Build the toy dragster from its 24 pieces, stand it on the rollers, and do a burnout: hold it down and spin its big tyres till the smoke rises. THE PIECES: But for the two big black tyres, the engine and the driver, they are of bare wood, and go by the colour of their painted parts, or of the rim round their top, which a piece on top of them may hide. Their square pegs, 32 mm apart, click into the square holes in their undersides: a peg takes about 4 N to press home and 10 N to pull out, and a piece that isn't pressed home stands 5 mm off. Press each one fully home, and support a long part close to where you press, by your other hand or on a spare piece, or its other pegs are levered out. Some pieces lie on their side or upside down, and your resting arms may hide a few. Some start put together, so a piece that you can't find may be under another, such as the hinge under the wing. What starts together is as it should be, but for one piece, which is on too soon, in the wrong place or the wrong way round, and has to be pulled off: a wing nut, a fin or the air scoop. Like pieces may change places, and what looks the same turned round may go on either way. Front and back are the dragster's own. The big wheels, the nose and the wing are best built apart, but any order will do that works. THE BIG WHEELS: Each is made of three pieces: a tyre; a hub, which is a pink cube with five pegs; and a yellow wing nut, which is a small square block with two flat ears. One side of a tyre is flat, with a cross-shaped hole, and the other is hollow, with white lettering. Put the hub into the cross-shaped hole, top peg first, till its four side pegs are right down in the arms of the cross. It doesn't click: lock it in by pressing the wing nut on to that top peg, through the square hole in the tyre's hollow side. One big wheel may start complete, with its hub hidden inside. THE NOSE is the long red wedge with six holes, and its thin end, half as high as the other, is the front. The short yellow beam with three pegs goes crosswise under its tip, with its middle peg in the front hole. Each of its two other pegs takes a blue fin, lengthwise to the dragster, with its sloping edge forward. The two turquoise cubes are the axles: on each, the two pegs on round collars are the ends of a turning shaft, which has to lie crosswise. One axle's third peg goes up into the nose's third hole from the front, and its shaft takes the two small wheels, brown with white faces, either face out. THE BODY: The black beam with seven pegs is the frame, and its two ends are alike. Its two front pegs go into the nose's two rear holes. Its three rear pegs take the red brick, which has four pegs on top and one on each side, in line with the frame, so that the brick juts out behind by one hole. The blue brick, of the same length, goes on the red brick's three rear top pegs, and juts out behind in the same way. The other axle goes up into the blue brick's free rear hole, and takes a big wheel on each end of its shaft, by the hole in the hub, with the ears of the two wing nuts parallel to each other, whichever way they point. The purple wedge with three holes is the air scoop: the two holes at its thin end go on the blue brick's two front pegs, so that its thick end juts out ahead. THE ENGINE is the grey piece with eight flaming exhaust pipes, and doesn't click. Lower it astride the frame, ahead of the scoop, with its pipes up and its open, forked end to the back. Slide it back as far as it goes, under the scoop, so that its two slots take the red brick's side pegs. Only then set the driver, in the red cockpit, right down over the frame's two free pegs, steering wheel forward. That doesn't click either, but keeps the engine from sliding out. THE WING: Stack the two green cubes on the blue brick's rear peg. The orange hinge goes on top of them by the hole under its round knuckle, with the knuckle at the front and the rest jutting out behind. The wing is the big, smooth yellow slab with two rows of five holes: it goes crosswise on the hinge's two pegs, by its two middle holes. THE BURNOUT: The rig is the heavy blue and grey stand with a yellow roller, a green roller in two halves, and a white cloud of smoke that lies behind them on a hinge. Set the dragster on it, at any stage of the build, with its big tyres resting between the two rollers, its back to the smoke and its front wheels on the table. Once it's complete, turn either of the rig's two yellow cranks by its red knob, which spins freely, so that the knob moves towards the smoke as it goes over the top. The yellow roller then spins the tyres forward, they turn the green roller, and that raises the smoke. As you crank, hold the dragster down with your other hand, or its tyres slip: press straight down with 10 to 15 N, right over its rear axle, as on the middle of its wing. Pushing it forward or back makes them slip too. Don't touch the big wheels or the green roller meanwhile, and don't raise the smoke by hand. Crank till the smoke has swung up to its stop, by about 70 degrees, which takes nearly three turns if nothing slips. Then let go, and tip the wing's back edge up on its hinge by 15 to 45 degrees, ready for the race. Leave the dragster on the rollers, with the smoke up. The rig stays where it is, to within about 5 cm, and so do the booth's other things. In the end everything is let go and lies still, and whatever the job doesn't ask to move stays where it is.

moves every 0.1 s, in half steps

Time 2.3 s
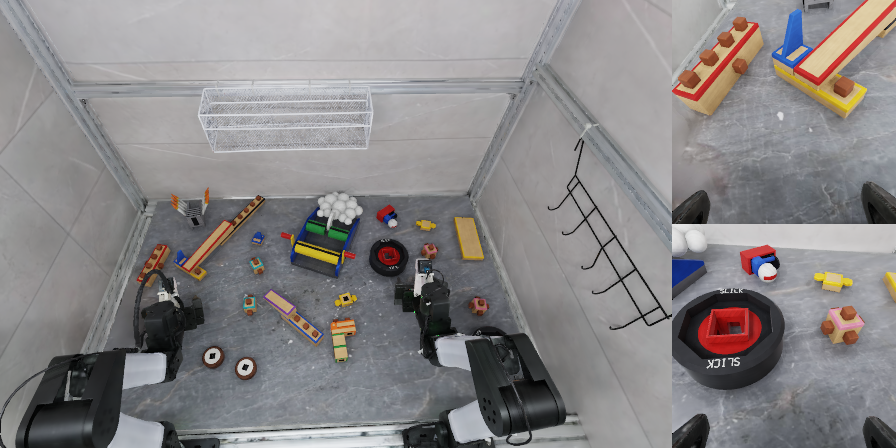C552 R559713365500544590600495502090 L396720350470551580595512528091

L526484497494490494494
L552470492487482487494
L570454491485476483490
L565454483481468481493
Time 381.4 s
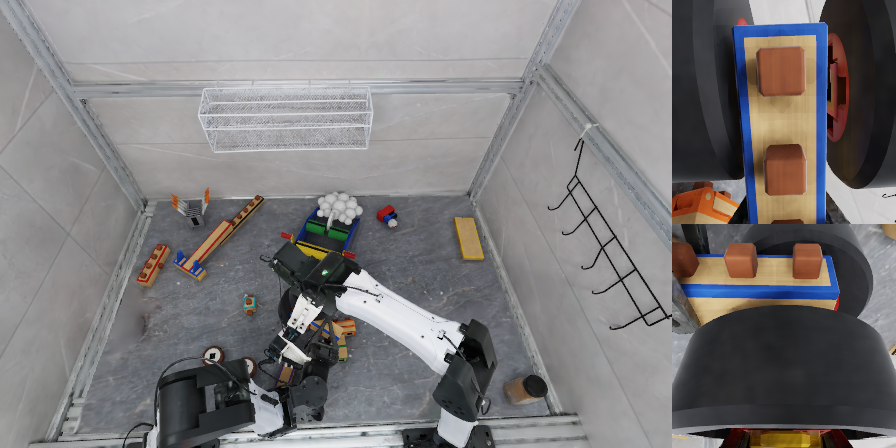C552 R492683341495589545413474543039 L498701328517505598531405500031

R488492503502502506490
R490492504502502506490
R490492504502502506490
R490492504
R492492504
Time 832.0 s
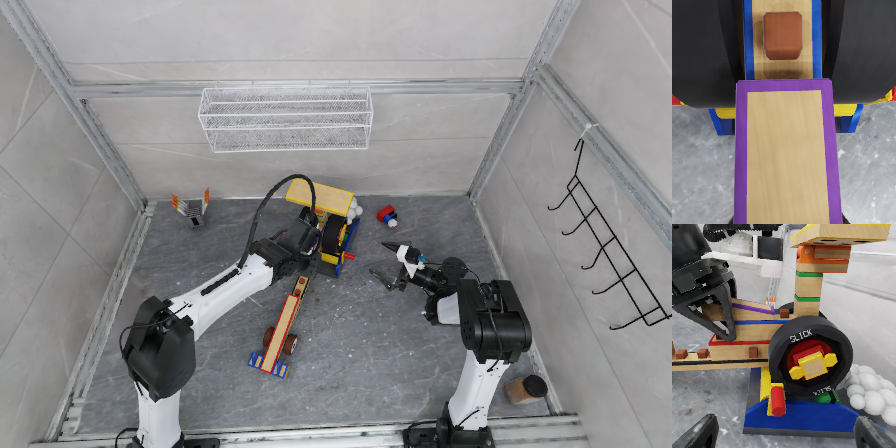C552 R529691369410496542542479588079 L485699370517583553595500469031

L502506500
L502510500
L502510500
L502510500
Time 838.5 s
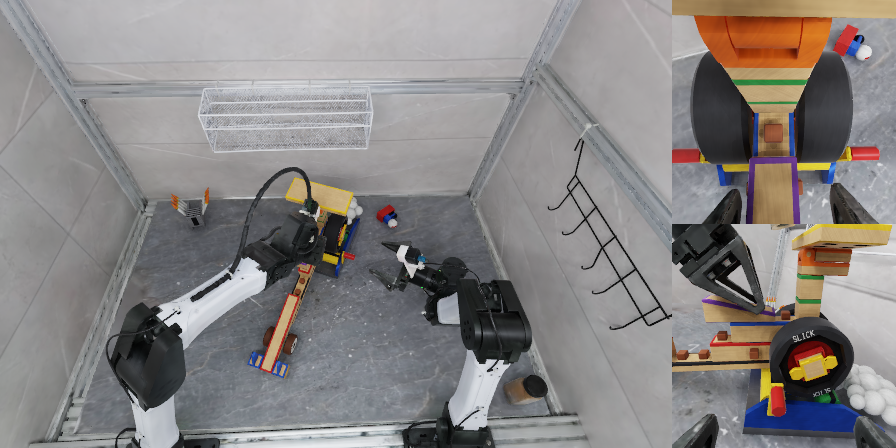C552 R529691369410496542542479588080 L489685377526566570595495469053

L489546481483502511500
L489544481483502511500
L487538473481502513500
L480522451477502515500
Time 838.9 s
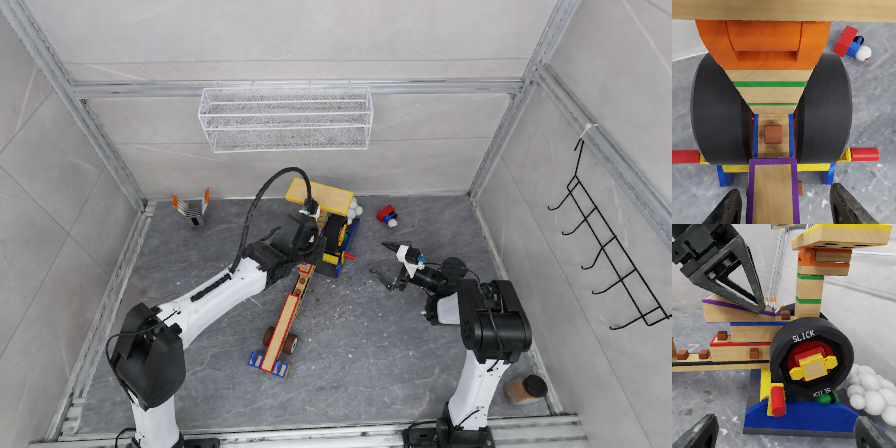C552 R529691369410496542542479588080 L489685377526566570595495469053

L469498423471502519500
L457474394467502521500
L443466379463500522500
L437482381461500524500
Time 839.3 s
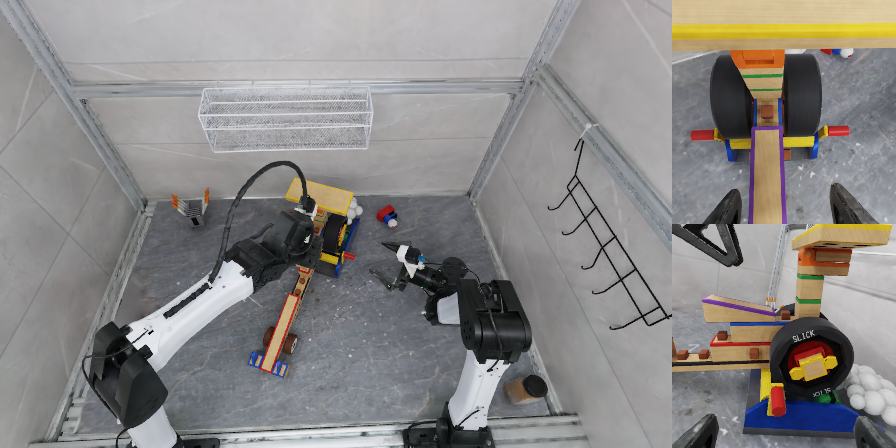C552 R529691369410496542542479588080 L487671367527568569594496467053

L440518401459498526500
L451556428461498528500
L464578450463498526500
L472580461467498525500
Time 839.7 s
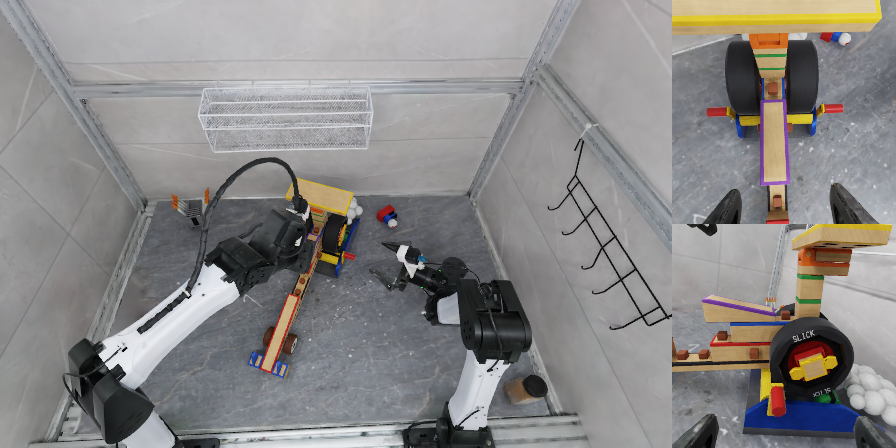C552 R529691369410496542542479588080 L483666360525572565594497467053

L475572467471498521500
L477568471473498519500
L479568471473498519500
L479568471473498519500
L479568473473498519500
L479566473473498519500
L479568473473498519500
L479566473473498519500
L479566473473498519500
L479566473473498519500
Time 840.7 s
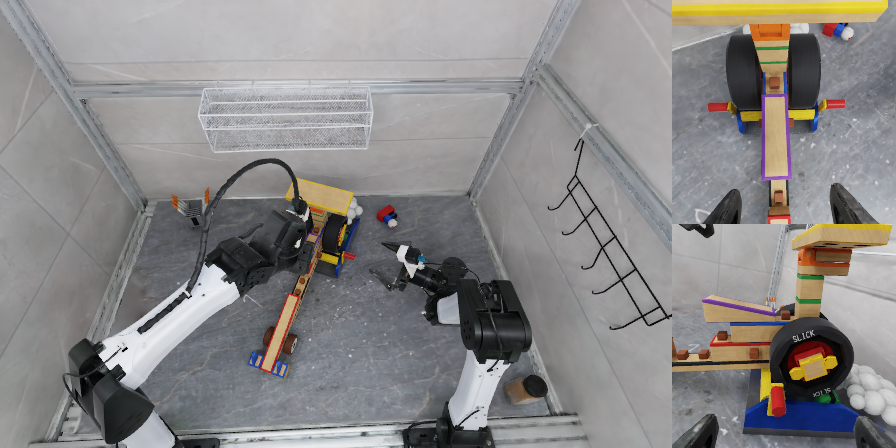C552 R529691369410496542542479588080 L483667359524573564595498467053

L479566473473498517500
L481564473475498517500
L483562475475500517500
L483562477477500517500
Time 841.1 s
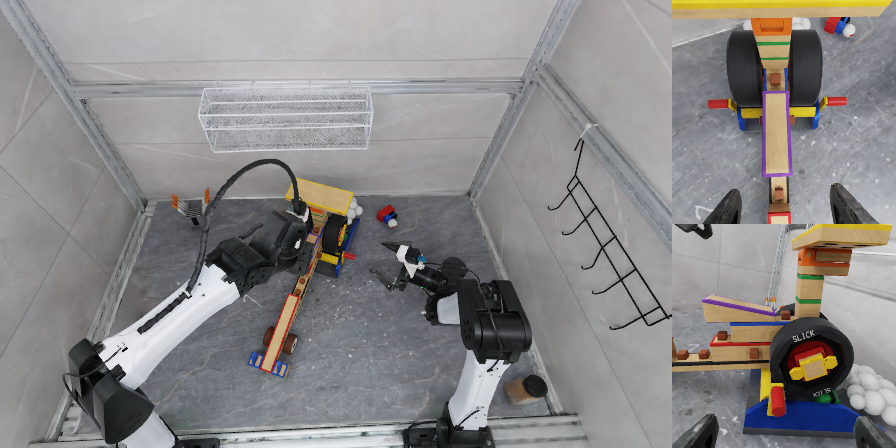C552 R529691369410496542542479588080 L482668359523573564595498468053

L483560477477500517500
L483560477477500517500
L483560477477500517500
L483560477477500517500
L483560477477500517500
L483560477477500517500
L485558479479500515500
L487548481481500513500
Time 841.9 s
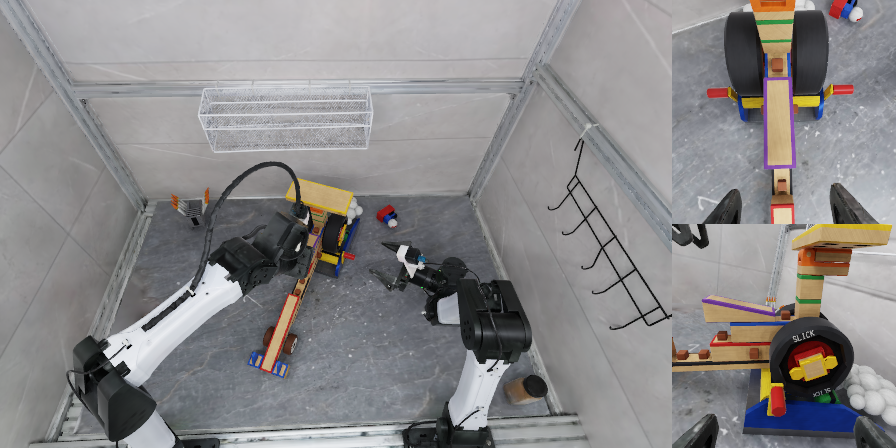C552 R529691369410496542542479588080 L482671358521577560595500468053

L489534485486500509500
L491524486490500506500
L493520488490500506500
L492520490492500506500
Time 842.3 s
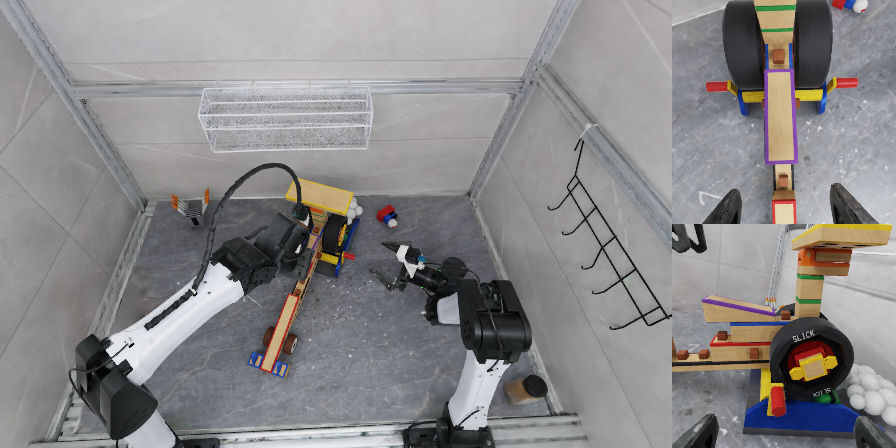C552 R529691369410496542542479588080 L481673357519578559595500468053

L492520490492500504500
L494518490492500504500
L494518490492500504500
L494518490492500504500
L494518490492500504500
L494518490492500504500
L494518492492500504500
L496516494494500504500
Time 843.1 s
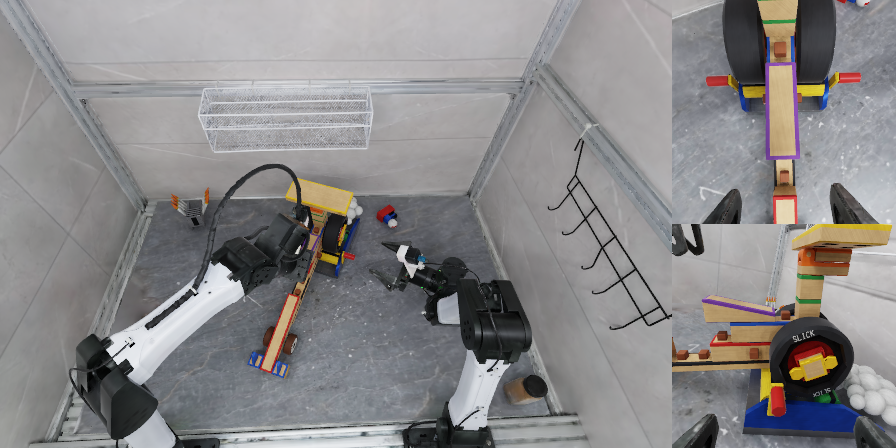C552 R529691369410496542542479588080 L481674356518580557595501469053

L498512494
L498508496
L498506496
L498506496
L470506499500500500500
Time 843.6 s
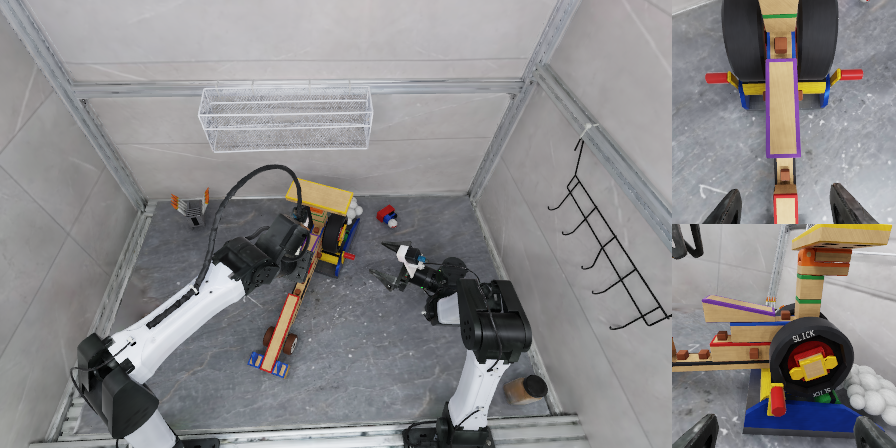C552 R529691369410496542542479588080 L480675356518581557595501469053

L440506501504498498500
L440498499506498496500
L430474505512496493505
L434464507518496491505
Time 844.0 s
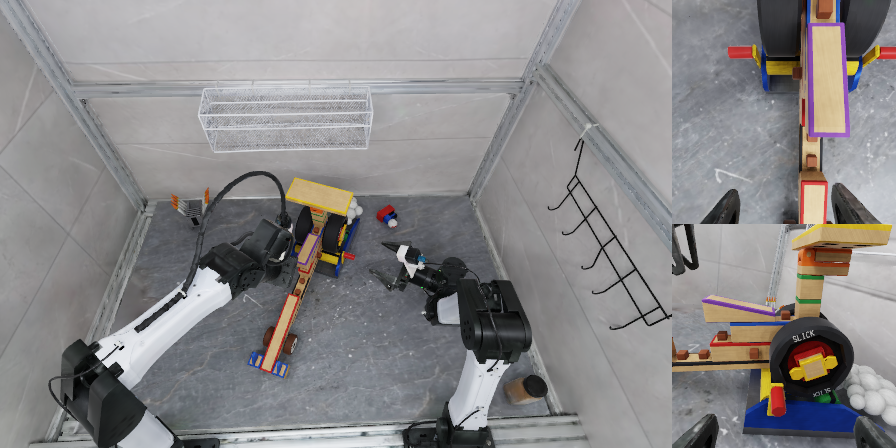C552 R529691369410496542542479588080 L469680355514582555596502473056

L426474503516494491500
L420486506514492495500
L421488512514492495500
L421490514516492495500
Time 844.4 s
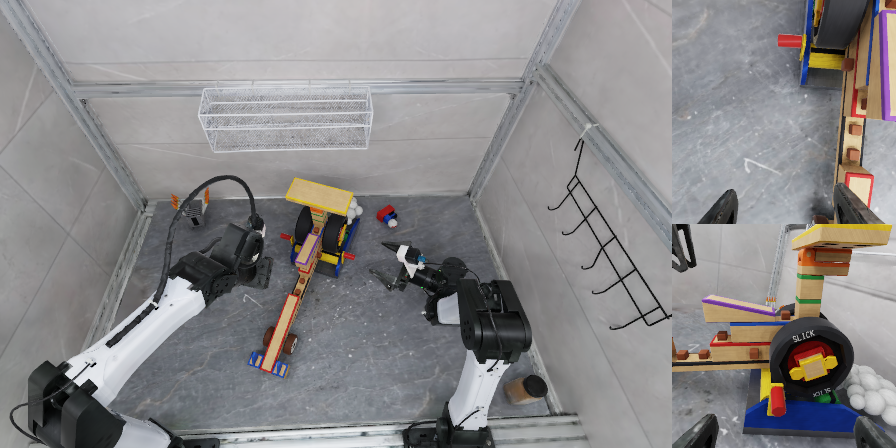C552 R529691369410496542542479588080 L455681355510581558598502481057

L449484512514496495500
L453484520516496497506
L449486532516494497506
L434498535516490497500
